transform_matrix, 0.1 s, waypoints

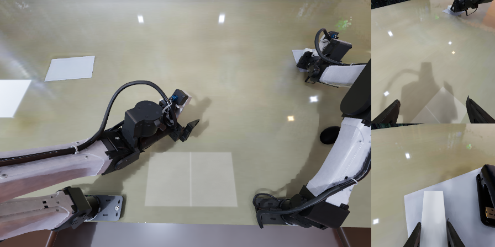R 627 -549 30, 84 -32 -44, -36 -93 0, 30. L 283 9 118, 63 -64 -44, -71 -70 0, 83. Camera 54 3 555, 40 2 -91, 2 -100 -1
right matrix: 0.413 -0.356 0.838 0.627 -0.155 -0.934 -0.321 -0.549 0.898 0.003 -0.441 0.030; gripper: 0.030
left matrix: 0.308 -0.714 0.629 0.283 -0.315 -0.700 -0.641 0.009 0.898 -0.001 -0.441 0.118; gripper: 0.083

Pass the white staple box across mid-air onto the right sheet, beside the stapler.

right matrix: 0.412 -0.371 0.832 0.624 -0.167 -0.929 -0.332 -0.556 0.896 -0.002 -0.444 0.022; gripper: 0.020
left matrix: 0.309 -0.711 0.632 0.283 -0.317 -0.704 -0.636 0.009 0.897 -0.004 -0.442 0.118; gripper: 0.084
